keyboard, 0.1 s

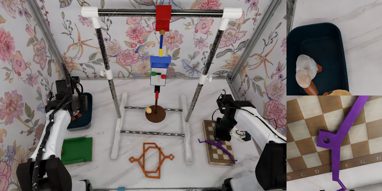R 356 778 377, 0 100 -1, -35 0 -94, 25. L -308 663 511, -9 73 68, 100 8 5, 24. Camera 887, 0 77 64, 100 0 0

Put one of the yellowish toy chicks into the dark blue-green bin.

L> a8 f6 w9 k2 e1 x10
